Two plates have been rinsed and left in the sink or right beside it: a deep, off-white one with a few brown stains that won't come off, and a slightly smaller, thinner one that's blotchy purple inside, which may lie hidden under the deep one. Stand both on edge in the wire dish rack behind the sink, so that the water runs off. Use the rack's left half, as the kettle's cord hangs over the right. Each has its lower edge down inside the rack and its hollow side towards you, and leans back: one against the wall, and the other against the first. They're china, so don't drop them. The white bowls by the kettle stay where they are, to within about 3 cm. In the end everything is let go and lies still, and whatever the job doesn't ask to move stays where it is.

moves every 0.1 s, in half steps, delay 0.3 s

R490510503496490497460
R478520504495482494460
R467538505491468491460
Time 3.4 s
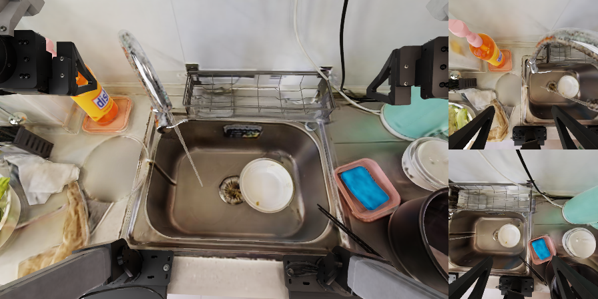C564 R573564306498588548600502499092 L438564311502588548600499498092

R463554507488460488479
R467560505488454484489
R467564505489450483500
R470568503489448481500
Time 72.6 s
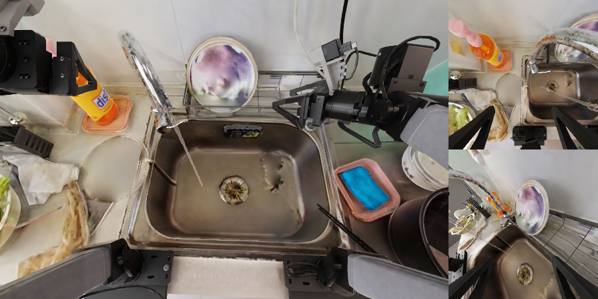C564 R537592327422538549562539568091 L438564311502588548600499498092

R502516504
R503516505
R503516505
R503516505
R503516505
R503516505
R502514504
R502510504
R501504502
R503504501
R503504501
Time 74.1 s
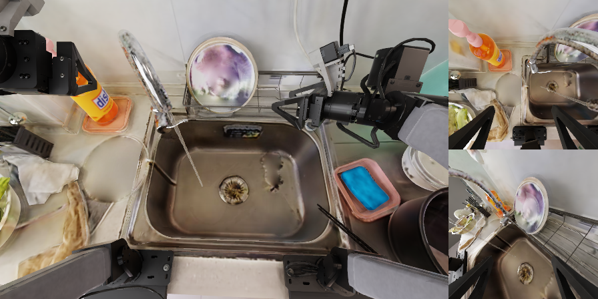C564 R537594327421538549562540568091 L438564311502588548600499498092

R501504502
hold
hold
hold
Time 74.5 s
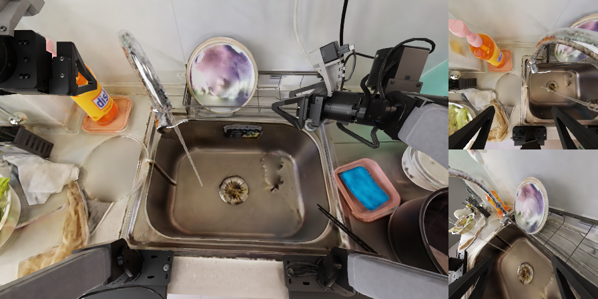C564 R537594327421538549562540568091 L438564311502588548600499498092

hold
hold
hold
hold
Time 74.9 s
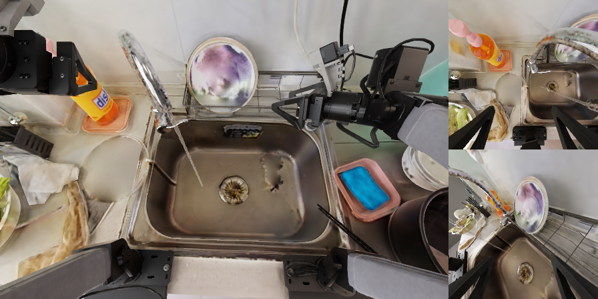C564 R537594327421539548561540568091 L438564311502588548600499498092

done
